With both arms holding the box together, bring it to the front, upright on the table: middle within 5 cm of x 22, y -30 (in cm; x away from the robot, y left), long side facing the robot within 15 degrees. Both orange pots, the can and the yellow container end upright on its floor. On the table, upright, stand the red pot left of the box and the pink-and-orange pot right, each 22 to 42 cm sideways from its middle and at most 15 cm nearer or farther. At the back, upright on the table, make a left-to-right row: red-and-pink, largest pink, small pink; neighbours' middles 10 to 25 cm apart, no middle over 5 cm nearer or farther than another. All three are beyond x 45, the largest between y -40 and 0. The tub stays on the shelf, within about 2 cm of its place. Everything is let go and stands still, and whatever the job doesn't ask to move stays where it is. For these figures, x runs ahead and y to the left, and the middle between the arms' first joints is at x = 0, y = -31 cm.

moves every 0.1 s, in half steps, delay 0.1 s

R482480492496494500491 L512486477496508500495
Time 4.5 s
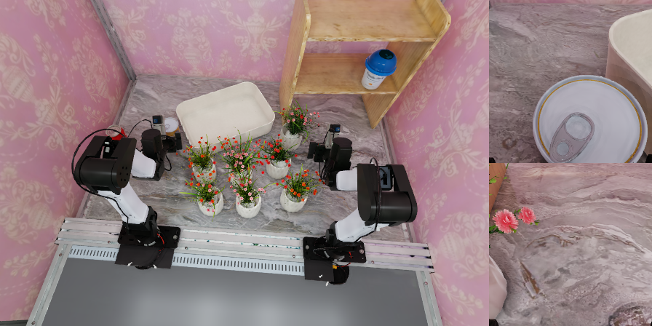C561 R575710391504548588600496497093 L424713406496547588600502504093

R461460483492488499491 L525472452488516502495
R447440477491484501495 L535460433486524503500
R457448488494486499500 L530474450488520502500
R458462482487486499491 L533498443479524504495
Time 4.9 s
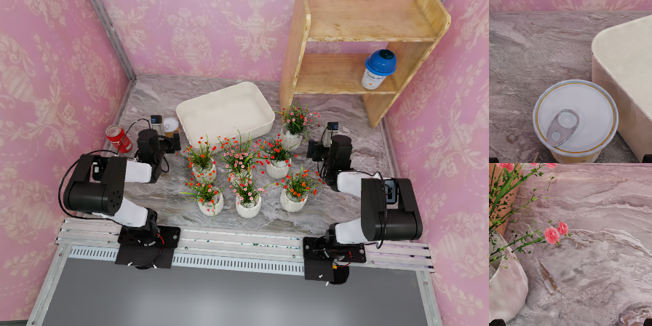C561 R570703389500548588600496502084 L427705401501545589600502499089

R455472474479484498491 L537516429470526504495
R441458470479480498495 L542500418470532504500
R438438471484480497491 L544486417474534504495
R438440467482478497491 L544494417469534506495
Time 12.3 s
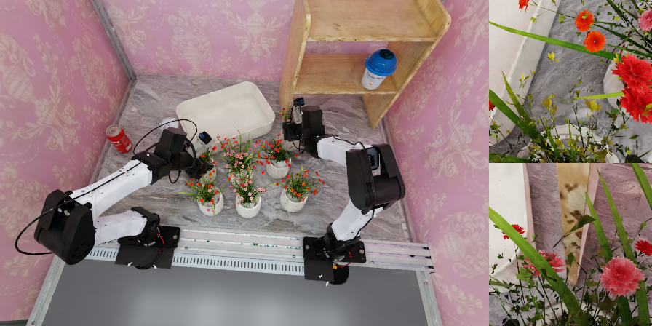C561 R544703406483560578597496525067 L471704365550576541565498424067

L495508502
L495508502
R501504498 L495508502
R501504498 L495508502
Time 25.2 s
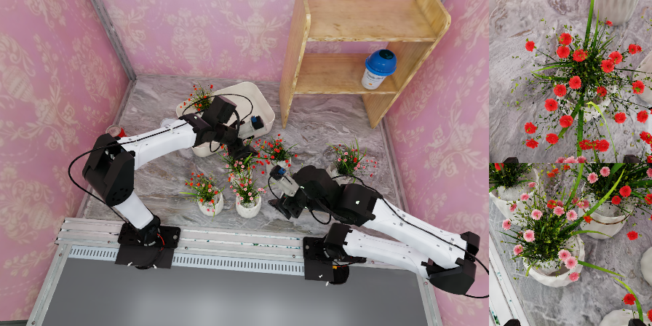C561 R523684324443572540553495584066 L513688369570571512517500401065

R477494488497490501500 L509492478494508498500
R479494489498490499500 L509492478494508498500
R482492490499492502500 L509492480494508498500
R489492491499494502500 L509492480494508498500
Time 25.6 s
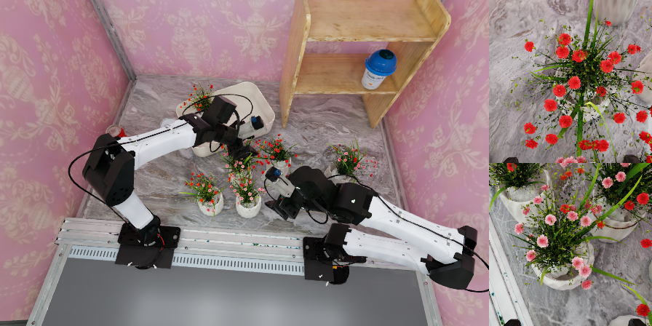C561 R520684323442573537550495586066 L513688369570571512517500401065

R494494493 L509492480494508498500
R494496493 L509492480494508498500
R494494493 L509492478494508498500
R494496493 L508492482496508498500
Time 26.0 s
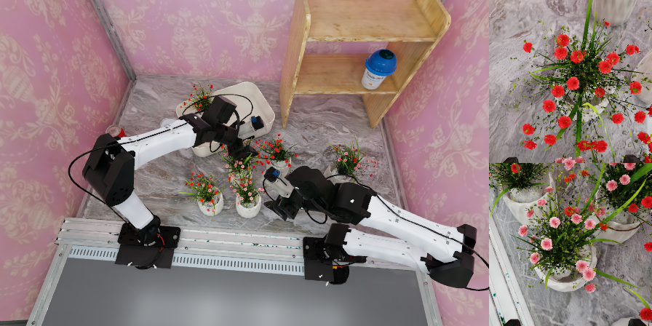C561 R520684323442572537550495587066 L513688368570570511516500401065

R496494494 L506494485496506500500
R496494494 L502496490
R496494494 L502498490
R496496494 L500500489
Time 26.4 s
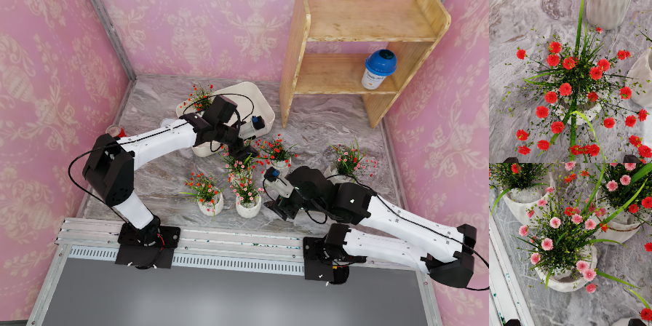C561 R520684323442572537550495587066 L514687368571570510515499401065

R496496494 L499502491
R496496494 L501502492
R496496494 L501500492
R496496494 L501500492
R497496497 L501500492
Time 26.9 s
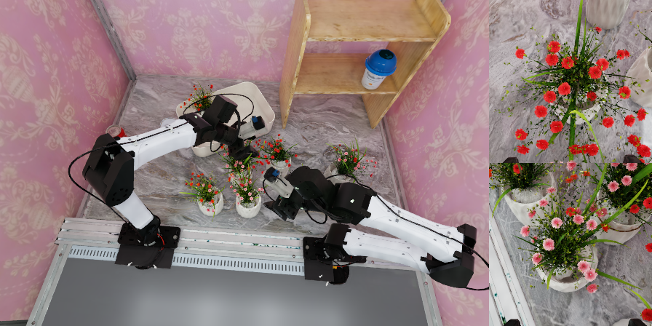C561 R520684322442572537549496587066 L514687367571570509514499401065

R497496497 L501500492
R497496497 L501502492
R497496497 L501502492
R497494497 L501502494
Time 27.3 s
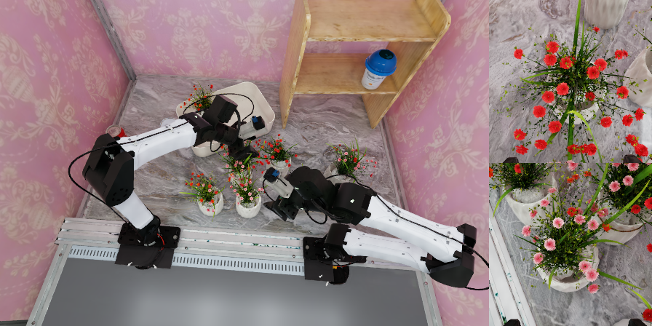C561 R519684322441572537549496587066 L514687367571570509514498401065

R497494497 L500502496
R497494497
R499496497
R499498497
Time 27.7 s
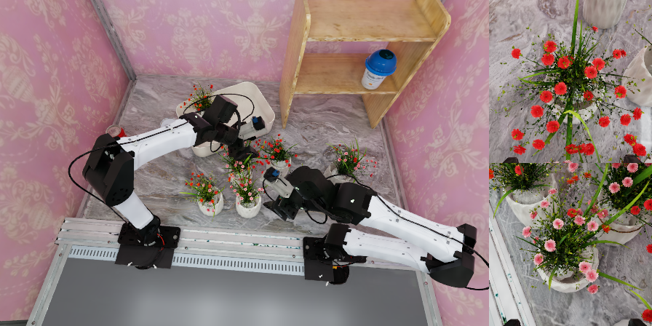C561 R519683322441572537549496587066 L514687367571570508514498401065

R499498497
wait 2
R480518507 L527516503
R462536517 L552530505
R451550523 L569542508503502499500
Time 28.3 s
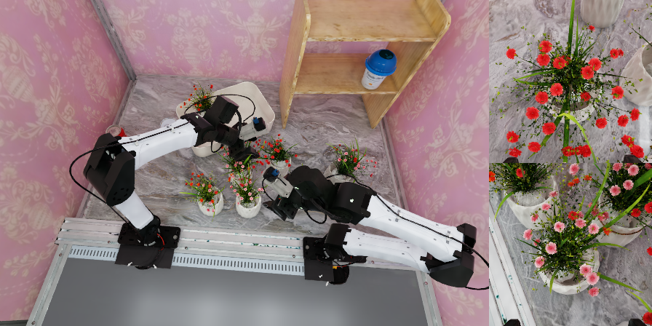C561 R518684323441572537549496587066 L515688366570571506512497401065

R446562525 L572542516
R446558525502498501500 L571534526506494496500
R446550525 L570524530507492494500
R459532519504498506500 L551512528507490494500
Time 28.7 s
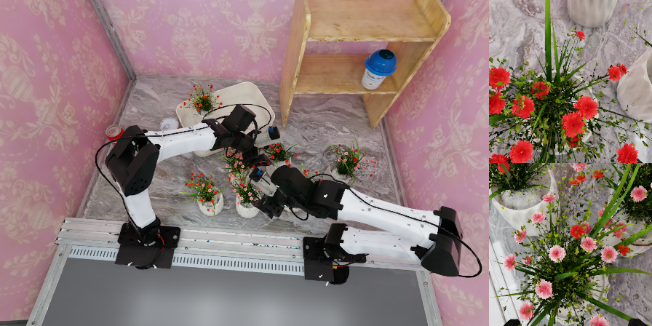C561 R510693327443575535548496587066 L527697364569572501507495400065

R465528515502498505500 L541510526506490496500
R470526513 L535508524506490496500
R476532511 L535510524506492496500
R483534510 L531514520505492498500
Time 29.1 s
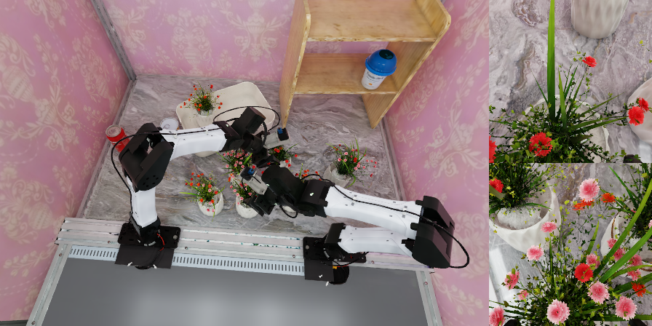C561 R504697330441573535548496588066 L534700366570571502508496400065

R488530508 L524512519505492498500
R489526506 L522506520505492498500
R492528503 L520504519505492498500
R495528502 L520504519505492498500
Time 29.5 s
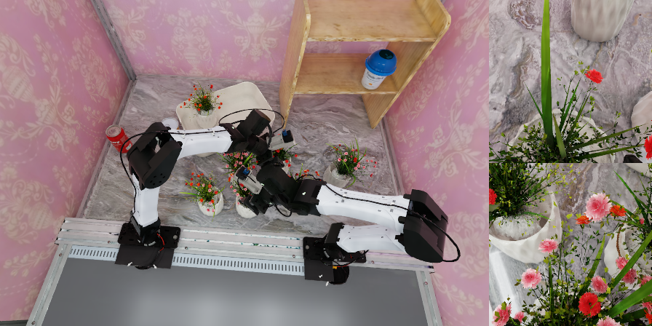C561 R501699331440572535547496588066 L537703366570571502507496400065

R497528503 L519506517504492500500
R498528504 L515508515504492500500
R502526501 L511504516504492500500
R507522499 L506502516503492499500
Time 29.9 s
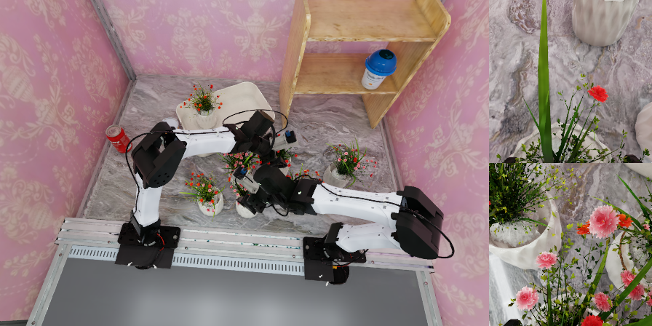C561 R499701332440572536547496588066 L540704366570571503507497400065

R508520497 L504498517503492499500
R510522498 L504498517503492497500
R511522496 L502500516503492499500
R511522496 L500500515503492499500
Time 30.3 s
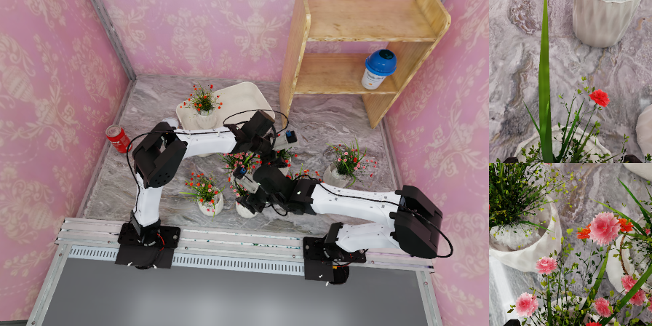C561 R498700332440571536547496588066 L540704366570571503508497400065

R511524496 L500502515503492499500
R511524496 L500502515504492500500
R511524496 L500502515504492500500
R511524494498500495500 L500502515504492500500
R513524495498500495500 L501502513503492499500
R512524497496500494500 L499502513503492499500
R512522497498500495500 L499502513502494501500
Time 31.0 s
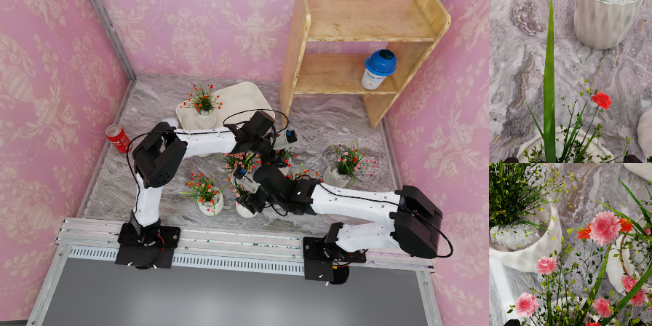C561 R498701332440571536547496588066 L540704367571570504508497400065

R511520496 L499504513502494501500
R511520496 L499504513502494501500
R511520496 L499504513502494501500
R511520496 L499504513502494501500
R511520496 L499504513502494501500
R512520498 L499502513502494501500
R512520498 L500500511503494499500
R510518498 L501498509
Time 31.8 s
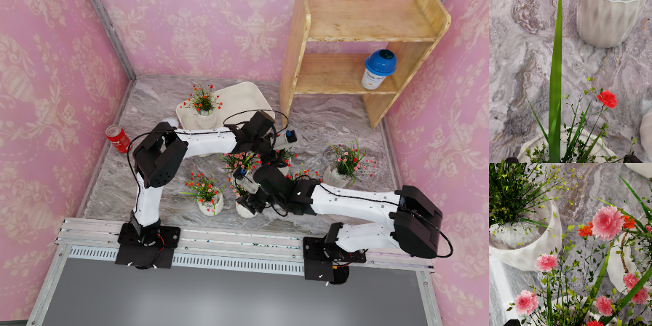C561 R499701332440571536547496588066 L540704367570571504509497400065

R508516497 L499498506
R508516497 L498500504
R505512498 L498500504
R503508499 L497502503
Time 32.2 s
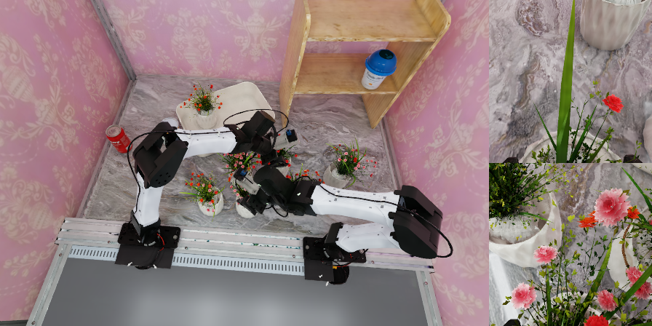C561 R499702332440572535547496588066 L541704368571570506510498401065

R503508499 L497502503
R504508500499500497460 L497502503500498500460
R504508500499500497460 L497502503500498500460
R503508499499500497460 L497502503502498501460
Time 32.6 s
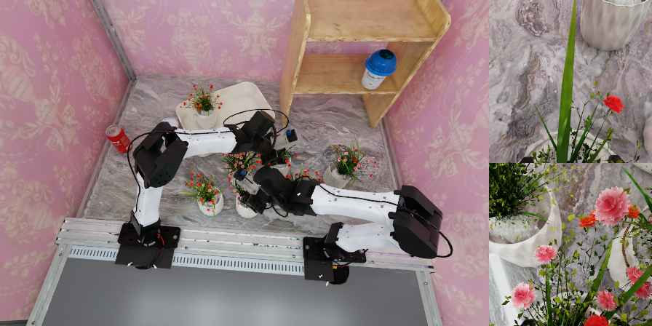C561 R499702332440572535547496588038 L541704368571570506510498401037

R504508500499500497473 L497502503500498500473
R506508501499502497482 L497502501499500502483
R504508500499502497481 L497502501500500500483
R504508500499502497481 L497502501500500500483
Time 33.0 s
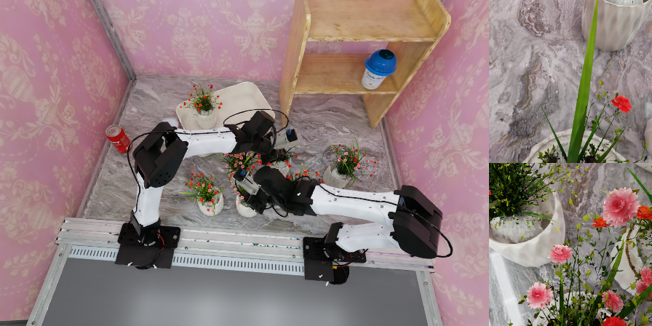C561 R499702331440572534546496589020 L541704368571570506511498401018

R504508500 L496472500
R506508501 L496442500
R506508502 L497414501
R506508502 L501410503
R504508500 L503390503506500492490
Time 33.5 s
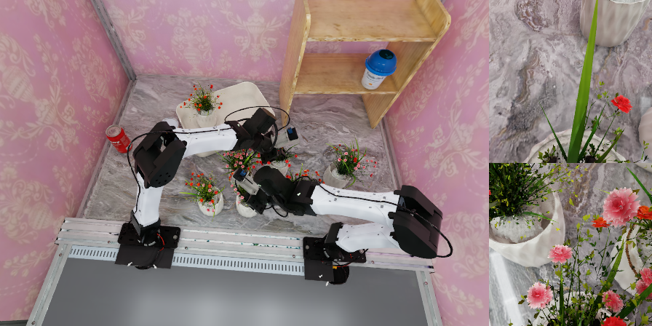C561 R499702331440572534546496589020 L540702368568573504511496401018

R504508500 L500376500506500492490
R504508500 L498358499507500490490
R506508501 L500368500509500489490
R506472502 L495348496509500489490
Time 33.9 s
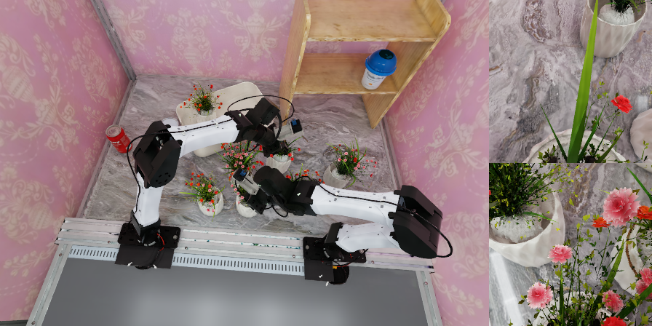C561 R499702331440572534546496589020 L541692369567574504511495401018

R506434501 L490330493507500490490
R504436500 L491350492507500488490
R498404504 L460358492507494488490
R495380507503502508490 L424382485502488494490
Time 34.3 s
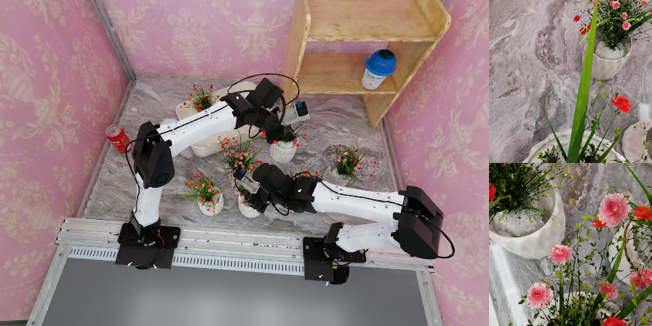C561 R500699330443576532546496589020 L542674371569572507512498401018

R494372508505502509490 L400404485502482496490
R495374507506502511490 L392408493506478492490
R501390503505502509490 L387424499507476488490
R506420501502502505490 L417446501507482490490
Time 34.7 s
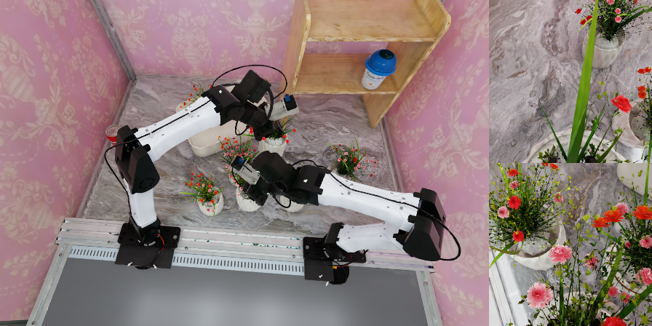C561 R499685331442575533546496589020 L529666368567574510519496402018

R506420502502502505490 L426458501507482490490
R503412503504502506490 L426464501508480491490
R500398504505502509490 L409464500508476491490
R498412506505502509490 L426450505512480488490
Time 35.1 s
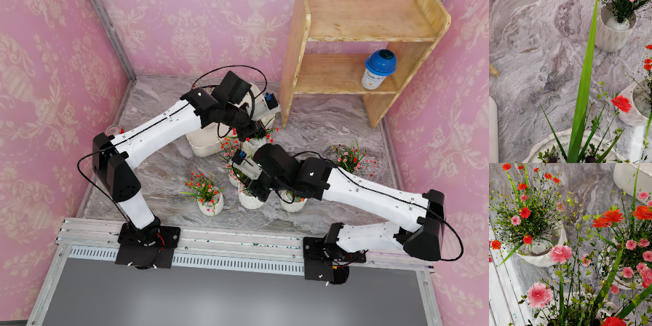C561 R500678331444576532546496589020 L519666368564575514527495404018

R509424515503508508490 L427444508513478486490
R519432521503512503490 L424450504513478486490
R528426527502514505490 L410464503509474489490
R521430527503512508490 L429462504511478490490
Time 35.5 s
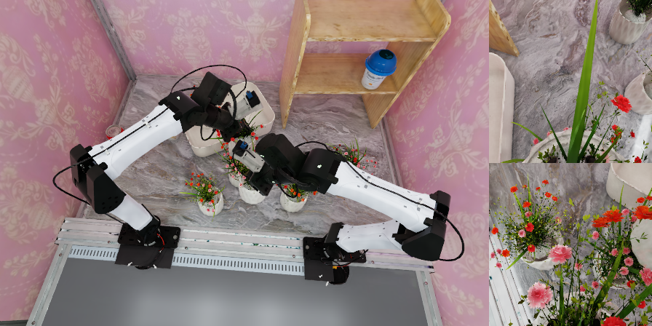C561 R501668332444576533548496588020 L505665369562575523539496408018

R530442532505516509490 L429460504511478490490
R539456536504520506490 L425464503511476490490
R549458543504524506490 L409472500510470491490
R538452534507518509490 L426470499509476493490
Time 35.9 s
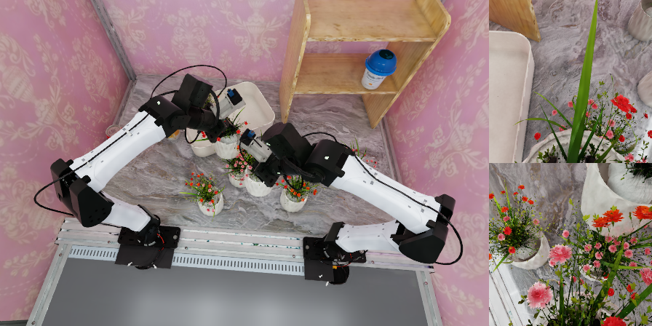C561 R506665338448577538555496583020 L493663370559574531549497413018

R539448536510520513490 L426468499509474493490
R543448538510522513490 L423474502509472493490
R552450546510526513490 L406482501509466495490
R536454533510518513490 L429480498509474495490
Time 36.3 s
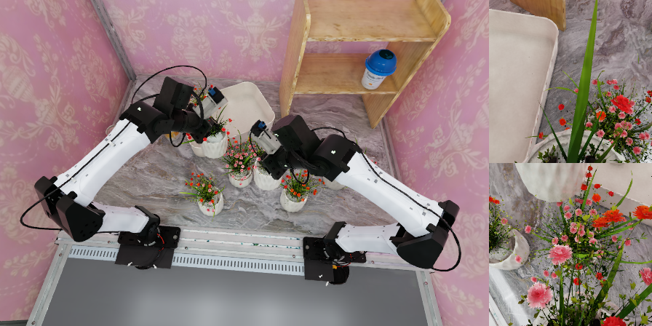C561 R513664344454577543564496577020 L481662371555574540561497421018

R536454533510520511490 L429476498509474493490
R541456537510522511490 L426478501509470493490
R549458543510524511490 L415484500509466495490
R559456551510528511490 L409482498509462495490
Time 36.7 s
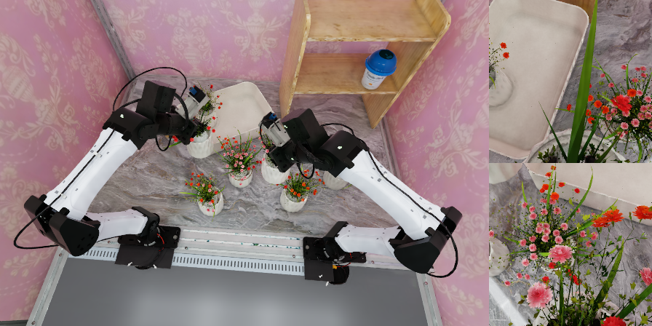C561 R518664349458577547571496571020 L471662371549573547570498429018

R559458551510528511490 L409480498509460495490
R549458543511524509490 L420484498508464497490
R550458545511524509490 L420486498508464497490
R552458551511526509490 L418488498508462497490
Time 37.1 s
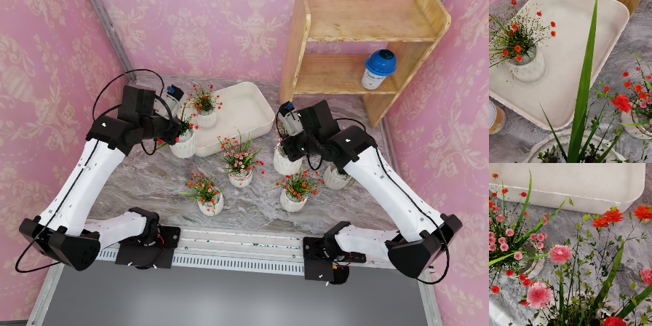C561 R529664357467577554582495557020 L457661372539573556583498444018

R549458549511524509490 L426488499510466498490
R549458554512524507490 L427486497509464499490
R549458558514524508490 L425484498509462499490
R544456554515522506490 L431486499509464499490
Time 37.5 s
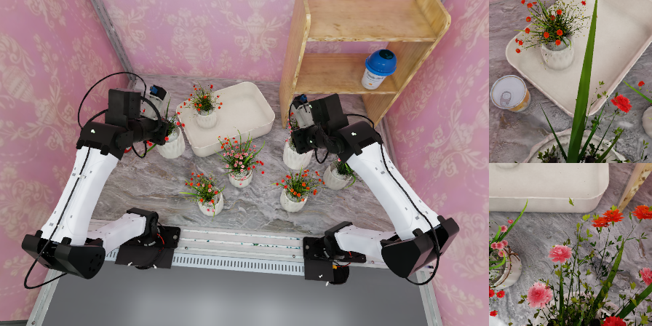C561 R539664364475578558590496544020 L445661373528573562592498461018

R548454560517524507490 L426486501509462499490
R550450565518524508490 L425486503511460500490
R547448564519522506490 L431488503511464500490
R548448566519522506490 L430488500511462500490
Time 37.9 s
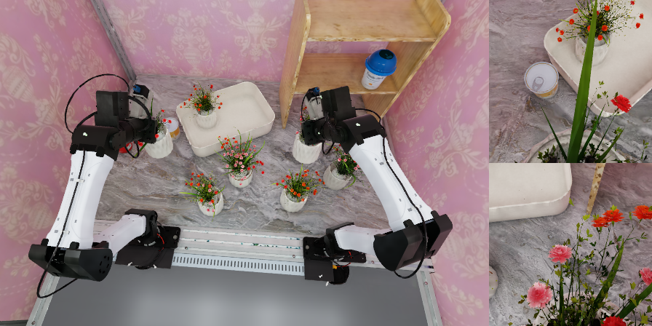C561 R548665372484579559595496531020 L433661374515574566598498480018

R549448569519520506490 L424486500511460500490
R547448564519520506490 L431484499511464500490
R554450567520520504490 L432500497513464501490
R553450569521520502490 L433518493513464501490
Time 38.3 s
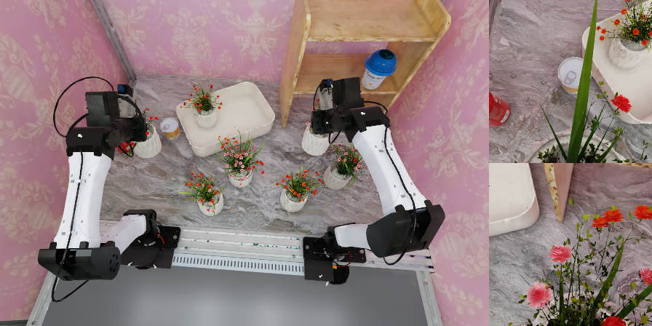C561 R556665379490579561598496520020 L423662374503574567600498497018

R549450564521518502490 L441520494512468503490
R542466559521514502490 L458530502514478504490
R536482553521512502490 L475538509518488503490
R531488548519510502490 L482540512520492504490
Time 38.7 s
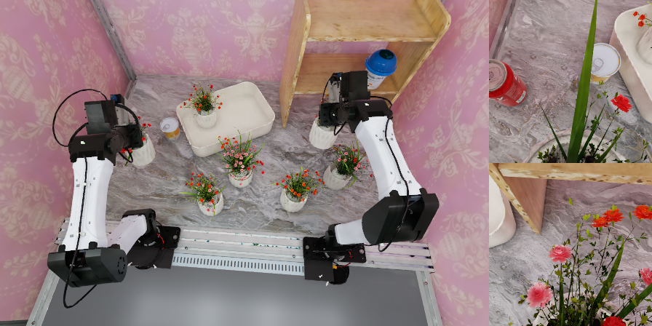C561 R565666387497578562599496510020 L415671372494577564599499511018

R521510537517506501490 L486542512520494504490
R510524528514504502490 L488538519524494504490
R504524521514502502490 L487532520524494504490
R504518521517502501490 L488536519524494504490
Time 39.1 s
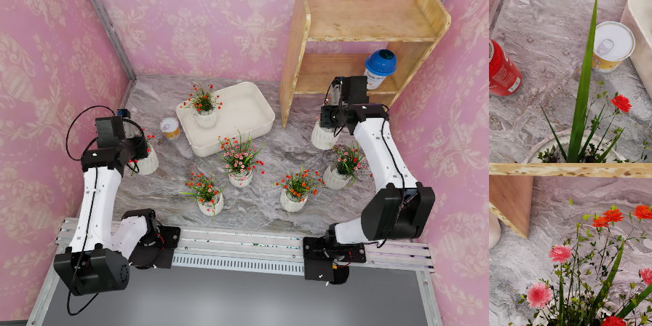C561 R568674389499579562600496506020 L415685370493578563599498512018

R502514525522500501490 L488538523524496506490
R502508527523500501490 L488532523524496506490
R501510524523500503490 L488536523524496506490
R502506527523502501490 L487536525524496506490
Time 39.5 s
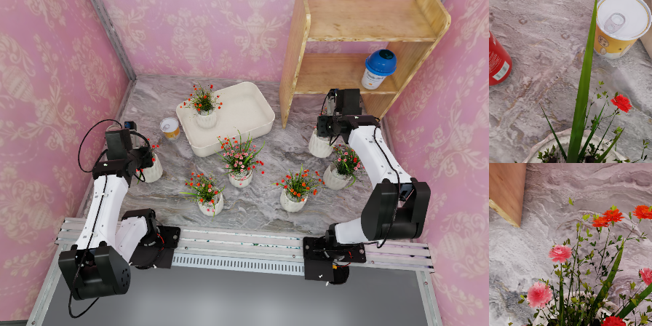C561 R568685389499580560600496506020 L415698370493578562599498513018

R501502529523502501490 L488532523524496504490
R501506529523502501490 L488504523524496506490
R500500500500500500490 L500500500500500500490
R500500500 L500500500
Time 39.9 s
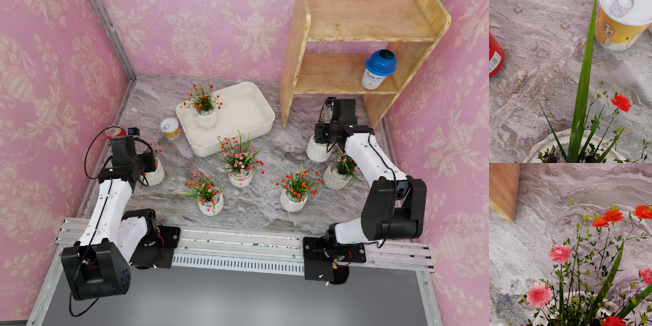C561 R568693388499579561600496506020 L415704370493577564599498513018

R501488503 L503502493
R500478511508500501490 L500498496
R498474514511500500490 L501498494
R498474514511500500490 L499498493
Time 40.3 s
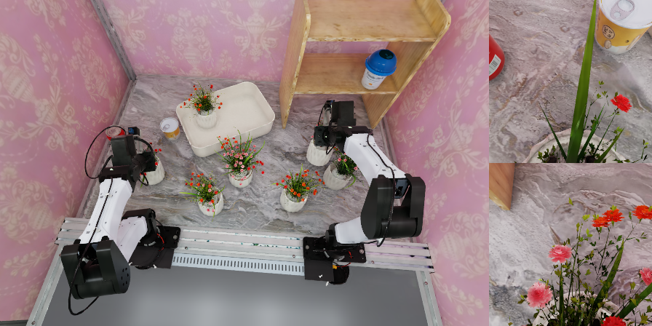C561 R568695387499582558600496506020 L415704371493577563599498513018

R499482523517500501490 L501498494
R500488530521502502490 L501498494
R500492535523502501490 L501498494
R498484534523500501490 L499498493
R499478537523500501490 L499498493
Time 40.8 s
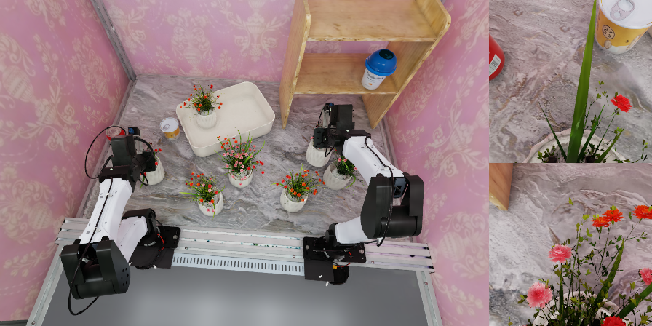C561 R568698387499580560600496506020 L415704371493577563599498513018

R499476539525500502490 L501498494
R499478539525502502490 L501500494
R499482539525502502490 L501498494
R499480539525502502490 L499498493
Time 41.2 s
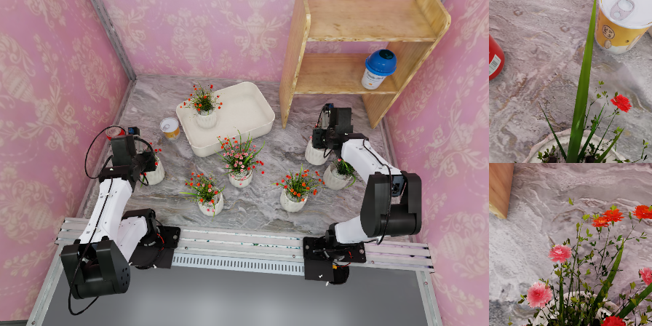C561 R568700389499577564600496506020 L415704371493577563599498513018

R499474537523502501490 L501498494
R499468532521502502490 L501498494
R501464529519502502490 L501500494
R500466526517502501490 L499498493
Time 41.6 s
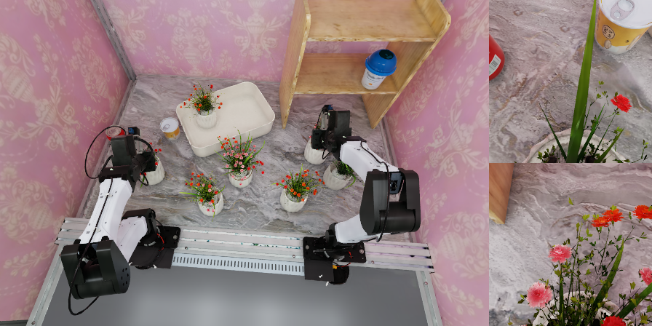C561 R568702391499575566600496506020 L415704371493577563599498513018

R499468522516502503490 L499498493
R499470522514502502490 L499498493
R500470520514502502490 L501500494
R499468522514502502490 L501500494
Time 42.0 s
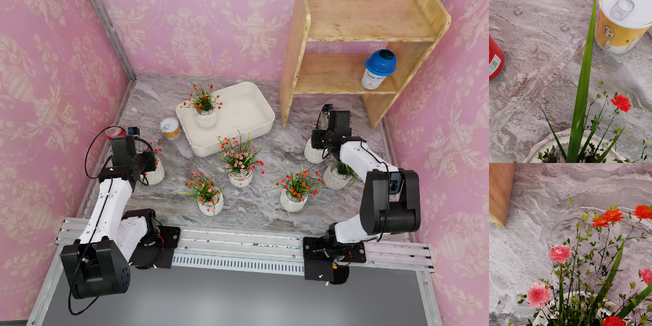C561 R568701392499574567600496506020 L415704371493577563599498513018

R499468522514502502490 L501498494
R499468522514502502490 L501498494
R499468522514502502490 L501498494
R499468522514502502490 L499498493
R500470520513502501490 L499498493
R500474515511500500490 L499498493
R500478511508500501490 L501500494
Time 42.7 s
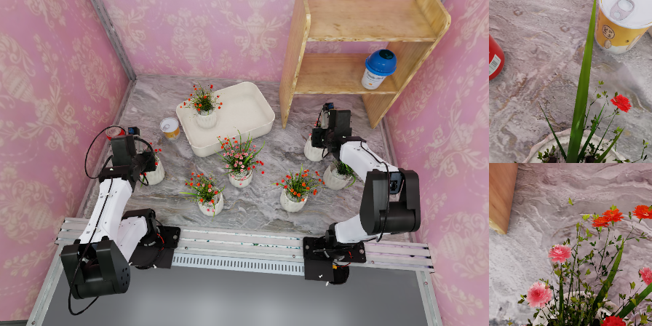C561 R568700393499572569600496506020 L415704371493577563599498513018

R501482509506500501490 L501500494
R501482507 L501500494
R501482507 L499498493
R501484507 L499498493
R499484506 L501498494
R499482506 L501498494
R501484507 L501500494
R501484507 L499498493
R501484507 L499498493
R499482506 L501498494
R499484506 L501500494
R501484507504500500539 L501500494499500502540
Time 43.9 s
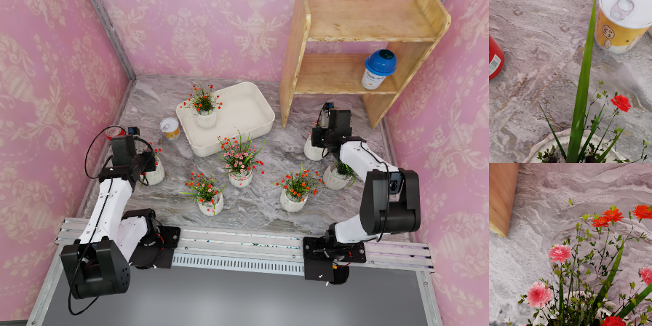C561 R568700393499572570600496506020 L415704371493577563599498513018

R501484507504500500539 L499498493500500500540
R499484506504500500530 L499498493500500500530
R502494496 L500498496
R501502492 L500498496
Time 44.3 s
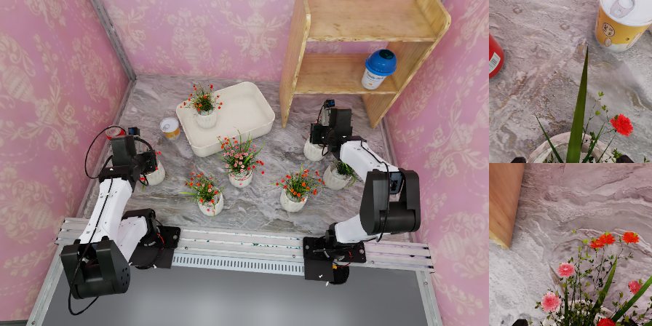C561 R568697396499569573600496505057 L415704370493578563599498513057

R502504490 L500498496
R500506489 L500496496
R501468461494500499500 L503456473
R502432434494500499500 L507414449
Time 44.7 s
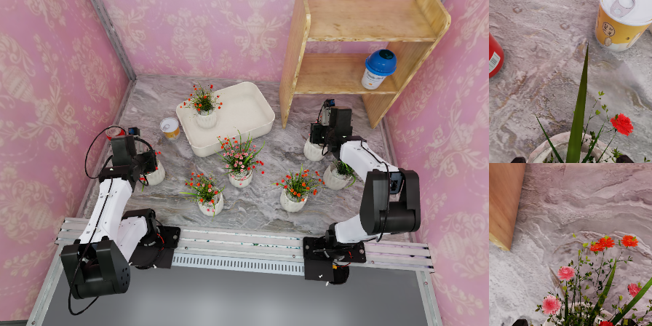C561 R568697396499568573600496505057 L415704370493578562599498513057

R477410412494494499500 L509386480497516503500
R450414403491488501500 L508390517489530504500
R432464405485480500500 L507446534478538506500
R428508408479476498500 L512494529472540503500
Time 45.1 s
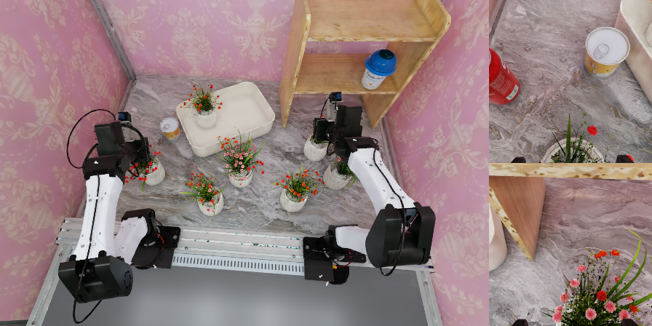C561 R563676388494560580599497510057 L415683372496575566600500506057

R436530416478476495500 L517504516479542504500
R460538435478486495500 L515490504492532503500
R460544437481482494500 L512482514496534505510
R454550435483476493500 L511490516494538504510
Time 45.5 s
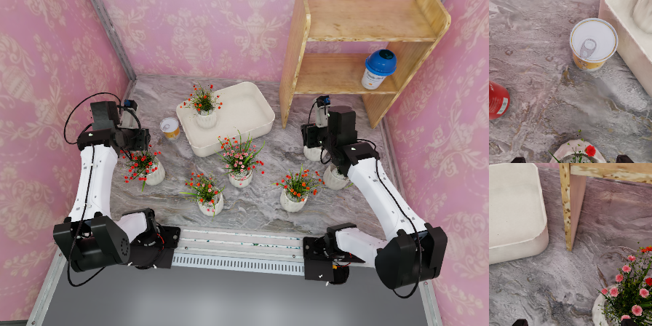C561 R551672379483559579597497523057 L416684377505583556599501490059

R449550432486474492500 L507494518492536503506
R443544430490468493506 L509496519490540502509
R439540430492464492506 L512496518489544504508
R445540440491466492500 L512494514492540503500
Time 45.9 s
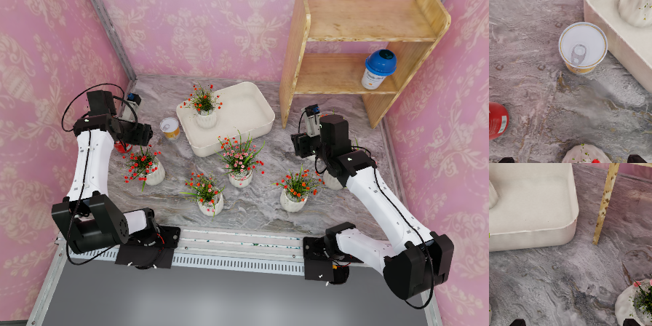C561 R542674371473559576593497535061 L416683382512585551596503474072

R441536440492464492500 L512498514490542502508
R436534440494462493500 L513500510490544502508
R444536443496464494500 L511500509490540502500
R440538442496464494500 L511504509490540502510
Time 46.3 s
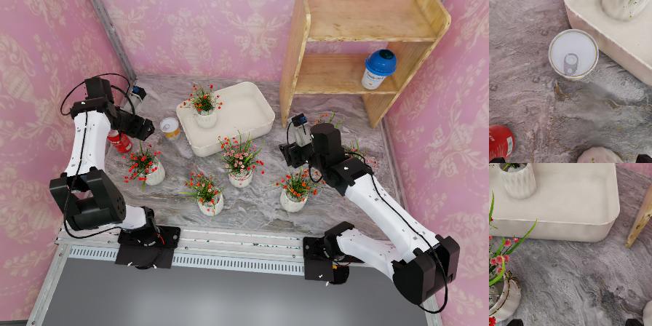C561 R532675364460558572586495551063 L417683387518588544590503456081

R438540441498466495500 L512506507488540502509
R435542439498464495500 L512506512489538500505
R436552440498470495500 L512512514487538499500
R440558446498476495500 L514516513487538499500
